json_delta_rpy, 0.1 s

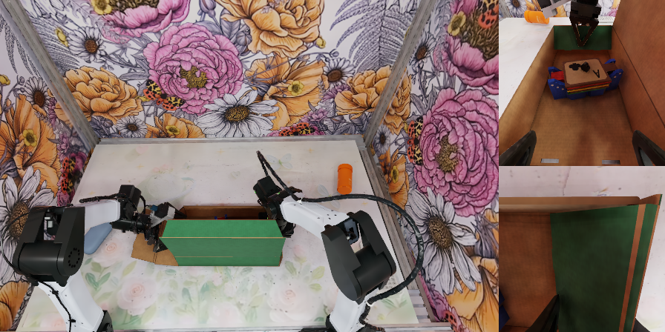R 303 -146 47, 16 5 -99, -2 -100 -6, 48. L 299 138 81, -1 -92 -38, -100 1 0, 91. Camera -119 -69 897, 63 -1 -77, -2 -100 0

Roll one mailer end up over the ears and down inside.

{"right": {"position": {"x": -0.2, "y": -0.5, "z": -3.4}, "rotation": {"roll": 0.1, "pitch": 0.1, "yaw": 0.2}, "grip": 0.41}, "left": {"grip": 1.00}}
